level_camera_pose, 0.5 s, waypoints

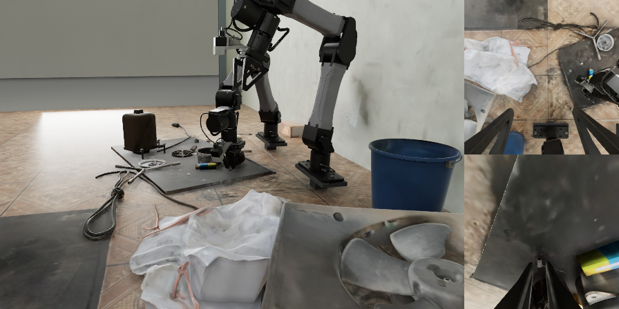R -8 390 1246, 4 100 -1, -90 4 43, 21. L 24 77 987, -41 91 -10, -22 0 98, 92. Camera 410, 0 27 96, 100 0 0
R498598562504600499410504543021 L506519497459591490478500598092

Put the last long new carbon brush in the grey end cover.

R498600562503600499410503544019
